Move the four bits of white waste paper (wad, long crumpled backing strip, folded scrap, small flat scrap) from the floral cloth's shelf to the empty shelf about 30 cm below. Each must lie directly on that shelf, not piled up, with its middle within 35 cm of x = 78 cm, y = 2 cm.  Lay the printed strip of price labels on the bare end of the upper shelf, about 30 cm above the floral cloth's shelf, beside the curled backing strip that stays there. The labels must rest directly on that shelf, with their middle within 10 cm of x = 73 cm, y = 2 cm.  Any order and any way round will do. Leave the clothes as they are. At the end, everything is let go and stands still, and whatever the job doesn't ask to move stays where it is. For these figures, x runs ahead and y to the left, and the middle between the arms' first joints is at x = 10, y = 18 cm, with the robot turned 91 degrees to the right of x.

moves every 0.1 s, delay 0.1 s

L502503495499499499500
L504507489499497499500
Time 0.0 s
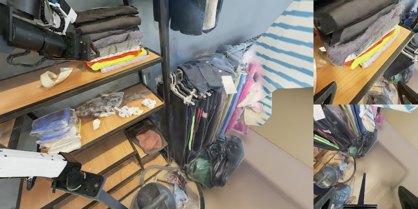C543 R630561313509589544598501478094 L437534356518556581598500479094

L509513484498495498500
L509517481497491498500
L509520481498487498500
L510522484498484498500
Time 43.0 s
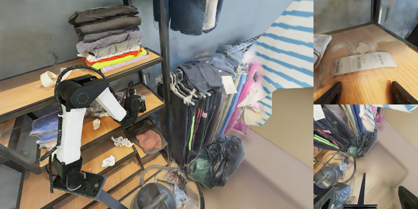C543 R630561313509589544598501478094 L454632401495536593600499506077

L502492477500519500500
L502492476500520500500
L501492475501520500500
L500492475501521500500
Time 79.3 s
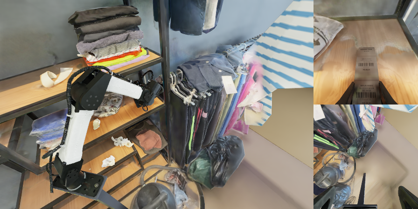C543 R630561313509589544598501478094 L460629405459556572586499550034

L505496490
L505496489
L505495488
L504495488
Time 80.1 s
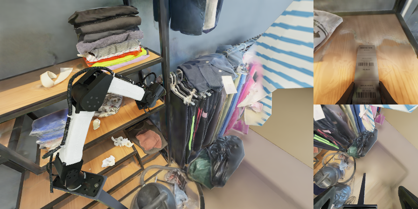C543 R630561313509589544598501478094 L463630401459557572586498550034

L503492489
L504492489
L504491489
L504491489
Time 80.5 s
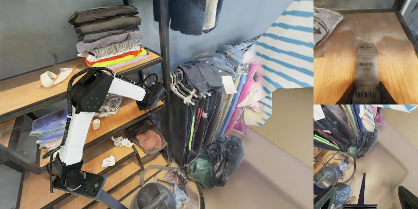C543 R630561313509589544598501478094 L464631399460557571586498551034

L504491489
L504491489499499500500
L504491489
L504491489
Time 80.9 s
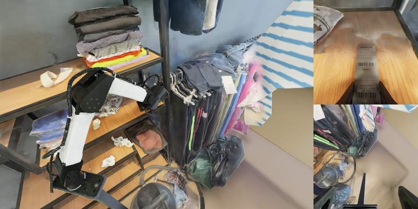C543 R630561313509589544598501478094 L465631397460558571586498551034

L505490490
L505489491
L505489491
L505488492
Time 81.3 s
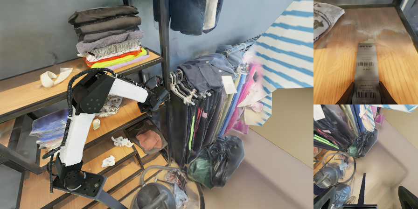C543 R630561313509589544598501478094 L466631395459558570586499551034

L505488491500500500500
L506487491
L506487491
L505488491
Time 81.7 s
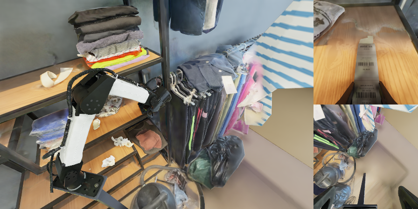C543 R630561313509589544598501478094 L468631393460559570586498550034

L505489491
L505488492
L505488491
L505487492500499500500
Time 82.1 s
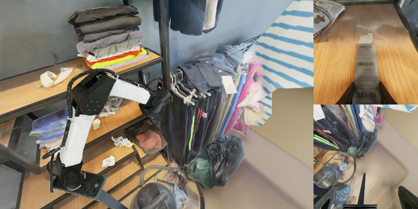C543 R630561313509589544598501478094 L469631391460559570586499550034

L506487492
L506487493
L507486493
L506487494500500500500
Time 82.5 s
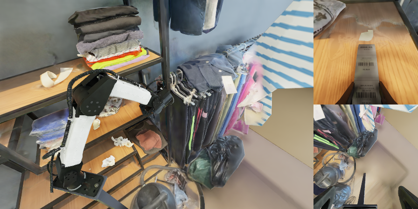C543 R630561313509589544598501478094 L470631389460559570586499551034

L506487494
L505487496
L505487496
L505487497
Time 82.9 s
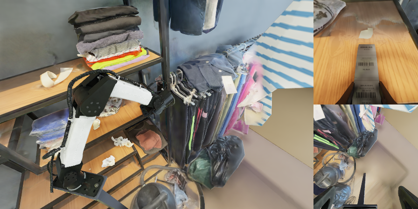C543 R630561313509589544598501478094 L471631388460560570586499550034

L504487498
L503482500
L502478501502500500500
L501472499504501501500
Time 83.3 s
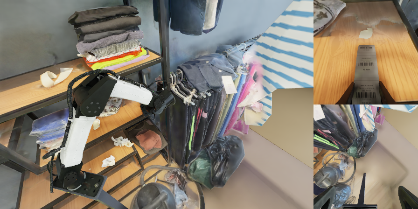C543 R630561313509589544598501478094 L471629388460560570586499551034

L499469497505502503500
L494471488506506505500
L489476479507510507500
L485483472507512507500
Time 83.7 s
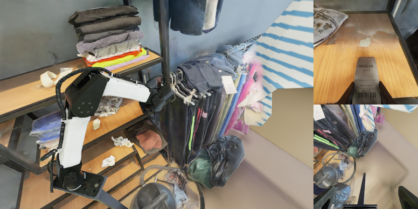C543 R630561313509589544598501478094 L470622386461556573587497548034

L489485473508513505500
L497487486507510502500
L503489496506506500500
L506493504504503499500
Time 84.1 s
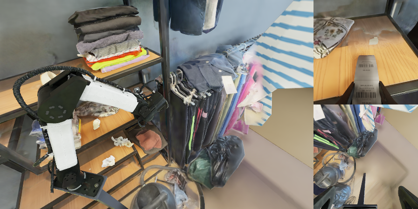C543 R630561313509589544598501478094 L465619377467550580592500538034

L504497502502502500500
L502498501
hold
hold
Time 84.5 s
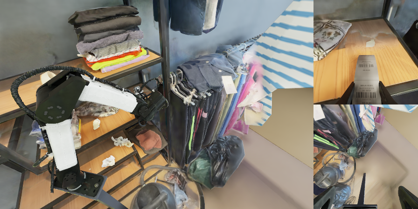C543 R630561313509589544598501478094 L466618378468549581593499537034

hold
hold
hold
hold
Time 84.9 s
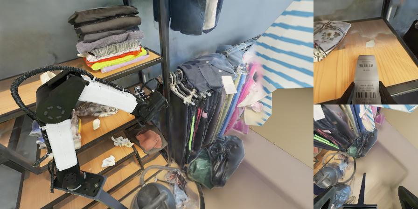C543 R630561313509589544598501478094 L466618378469548582593499536034

hold
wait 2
L503495492500502500500
L507489484500504500500
L510479473499508499500
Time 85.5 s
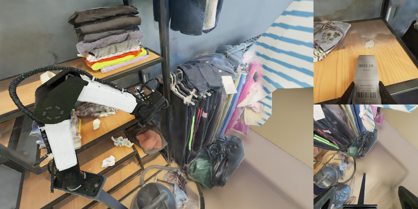C543 R630561313509589544598501478094 L468616376471548583594498534034

L510473466498509500500
L506467460496511500500
L504466457495512501500
L499463456493514501500
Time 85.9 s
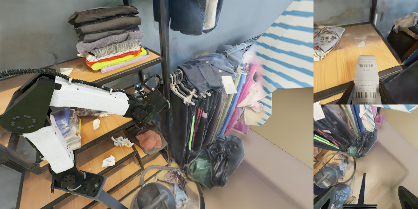C543 R630561313509589544598501478094 L473604367482547587597493523034

L496462456492515501500
L490460457490516500500
L487458458490518501500
L483456461490519501500
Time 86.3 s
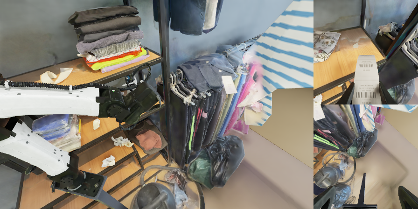C543 R630561313509589544598501478094 L472584352501548588599486507034

L481453464490519500500
L477450468491519499500
L474450469492519499500
L468455472493519500500
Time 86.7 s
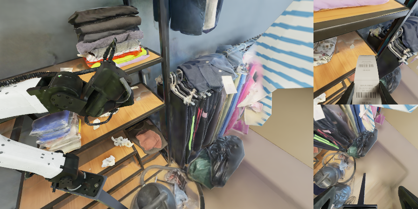C543 R630561313509589544598501478094 L463565343519549585597477491034

L465458475494518501500
L460463480495515502500
L457466484497513502500
L456471488498509503500
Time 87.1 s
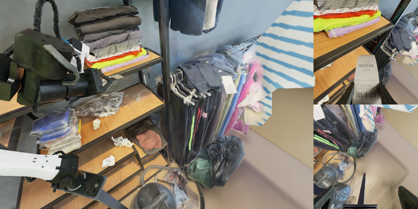C543 R630561313509589544598501478094 L449548337532547582594472480034

L456475490500507504500
L459478492501504505500
L461480493502502505500
L467483495503500506500
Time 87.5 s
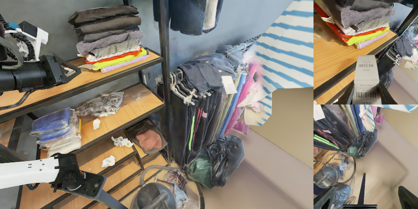C543 R630561313509589544598501478094 L430539336526542587595473484034

L470483497505498506500
L474483499506497506500
L475481501508495506500
L478479505509495507500
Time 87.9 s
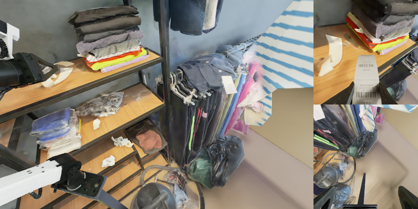C543 R630561313509589544598501478094 L415536336509541591598481499034

L480476508511495507500
L480476513512495507500
L479478515512495508500
L478484517511496508500
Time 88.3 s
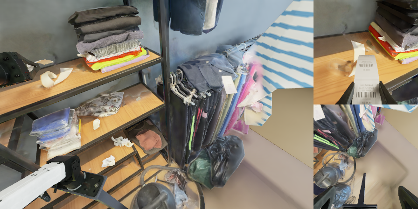C543 R630561313509589544598501478094 L400533336483535592597490522034

L478486518510497509500
L475490517508499509500
L474492516507500509500
L471498514506501508500
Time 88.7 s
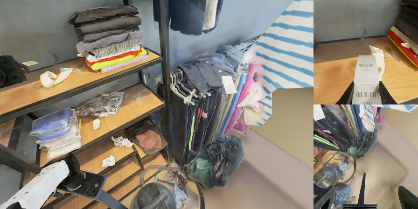C543 R630561313509589544598501478094 L387536337464532588592496539034

L474504514504505507500
L476511512503507506500
L476515511502509505500
L481520511500512503500
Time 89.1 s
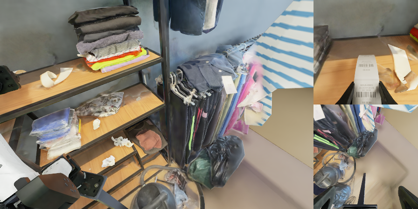C543 R630561313509589544598501478094 L377542337457533584589500546034

L483521510500512502500
L488520512500513501500
L491520512500512500500
L496510512502511501500
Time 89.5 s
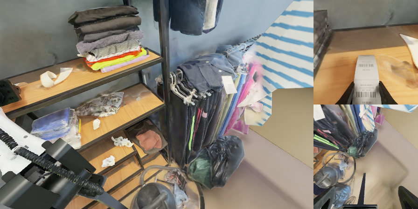C543 R630561313509589544598501478094 L369554336459539583590501544034

L498503512503510502500
L500495511504508502500
L500492510505507502500
L500492509505507501500
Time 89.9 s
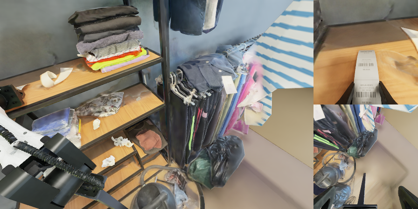C543 R630561313509589544598501478094 L369557337461539583591502542034

L500493509505507500500
L501493509504507500500
L501493508504506500500
L501494507504505500500
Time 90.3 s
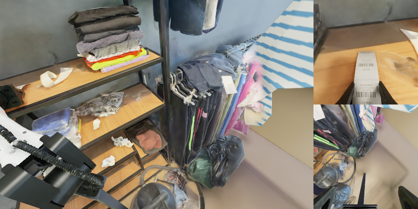C543 R630561313509589544598501478094 L369556338462538584592502540034

L502494505503504500500
L502496503502503500500
L502498502
hold
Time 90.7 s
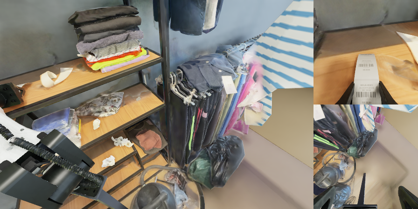C543 R630561313509589544598501478094 L369555340466536587593501536034

hold
hold
hold
L500499499500500500518
L500499499500500500518
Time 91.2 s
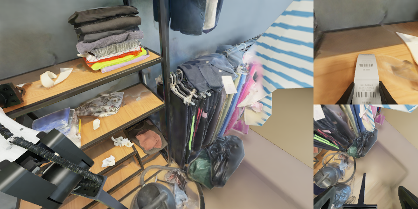C543 R630561313509589544598501478094 L369555340466536587593501536041

L500499499500500500511
hold
hold
hold
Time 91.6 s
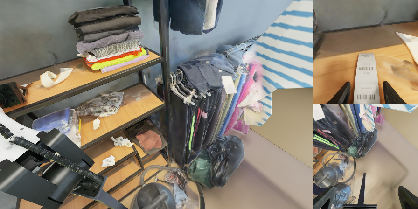C543 R630561313509589544598501478094 L369555340466536587593500536051

L502495497
L504490494
L510483494
L516481496
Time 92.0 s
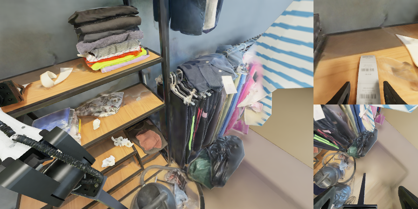C543 R630561313509589544598501478094 L369552339465534587593503537051

L525480500498503496500
L529480503497504495500
L533484505496505493500
L533487504495503491500
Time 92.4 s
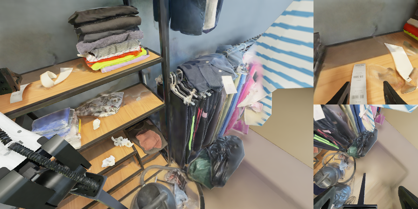C543 R630561313509589544598501478094 L377540339469531590595506530051

L534494504494503489500
L534497503493503489500
L533503502492503489500
L531506502491503490500
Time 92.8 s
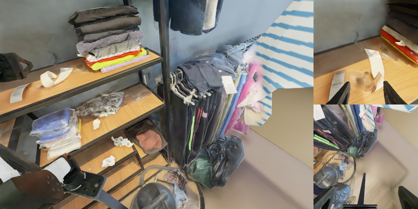C543 R630561313509589544598501478094 L394532343487533593599502513051

L529511501490503490500
L527512501490503491500
L527515501490503492500
L529516501491503493500
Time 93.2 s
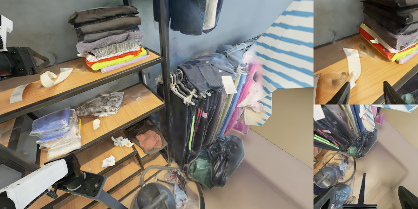C543 R630561313509589544598501478094 L408533344506540592600495496051

L530517501491503494500
L529518501492502495500
L528521502491500496500
L530524503491500497500
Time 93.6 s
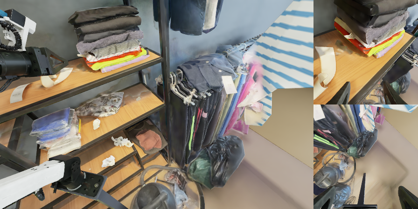C543 R630561313509589544598501478094 L422535344522544587598490480051

L532530505491498499500
L534534506492497501500
L537536507494495502500
L538534508496492502500
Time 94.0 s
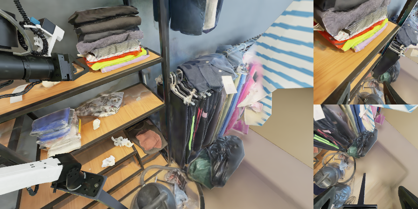C543 R630561313509589544598501478094 L438543342533552579594487469051

L539535510499489502500
L539537512502487503500
L537542515504485503500
L536544517505483503500
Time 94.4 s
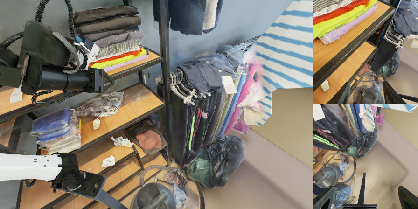C543 R630561313509589544598501478094 L454557342531559574594491468051

L533548521507482503500
L530548522509481502500
L525552526510480502500
L522553528510480502500
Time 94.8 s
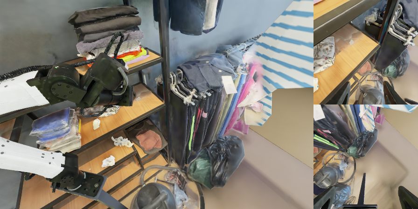C543 R630561313509589544598501478094 L469578348516562577598501479051

L516553532510480502500
L512552534511480502500
L504550540511479501500
L497549545511478500500
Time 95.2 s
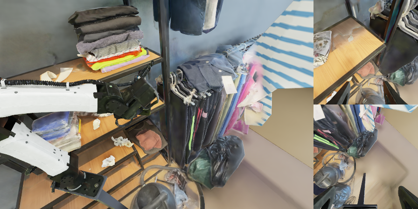C543 R630561313509589544598501478094 L476595355503560580599507491051

L489544550511478500500
L485541552510479499500
L481534555510479499500
L479527558510480498500
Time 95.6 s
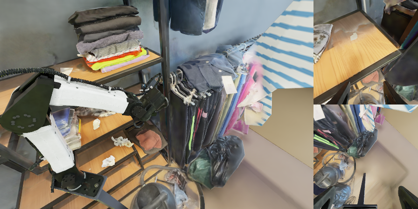C543 R630561313509589544598501478094 L474613370487558580599509510051

L478517560510481496500
L476512560509482496500
L475510555508484497500
L476511550506486498500
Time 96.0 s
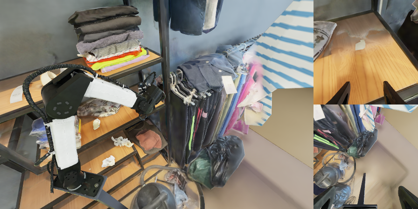C543 R630561313509589544598501478094 L468621389475556579596503528051

L479511539504489500500
L482510531503491501500
L488508517502495502500
L493506507501497503500
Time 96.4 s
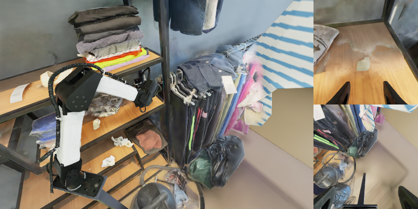C543 R630561313509589544598501478094 L462624403469554578592497539051

L496505500500498503500
L497505499500498504500
L496506498500498504500
L495506497500498504500
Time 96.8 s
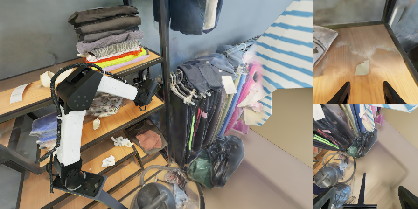C543 R630561313509589544598501478094 L462623405469554578592496539051

L495506497500498504500
L495503497500498504500
L495501498501498503500
L496500498
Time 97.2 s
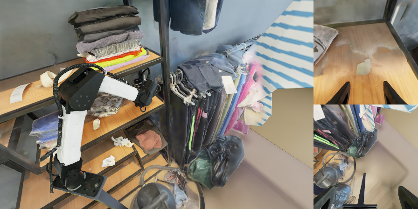C543 R630561313509589544598501478094 L461625404467553578592498540051

L497500499
L498501499
L498501499
L499502498
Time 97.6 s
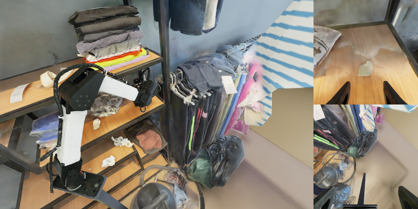C543 R630561313509589544598501478094 L460624404465552578591499541051

L499502499
L499502498
L499502499
L500502499
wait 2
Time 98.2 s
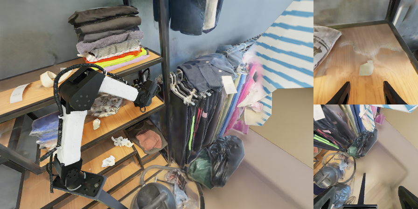C543 R630561313509589544598501478094 L460625404465552578591499541051

L496507509
L493514517
L492517521
L492516524
L499507521501502497500
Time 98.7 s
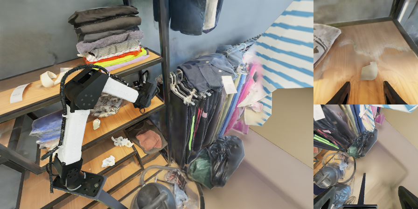C543 R630561313509589544598501478094 L457630407463552577590502543051

L505500519502503496500
L508500515502503496500
L508503512501503497500
L508505510500503497500
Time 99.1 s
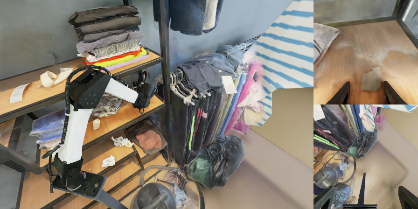C543 R630561313509589544598501478094 L455632410463551577590501543051

L507508508499503497500
L506507506499503498500
L505507505498502498500
L504507504497502498495
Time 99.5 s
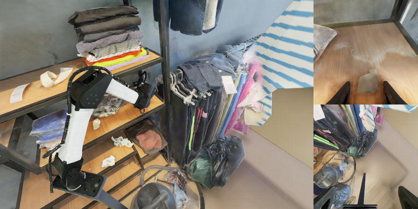C543 R630561313509589544598501478094 L456633411464550579591499542051

L504507504497502498495
L504507504497502498495
L504507504497503498495
L504507502497503498495
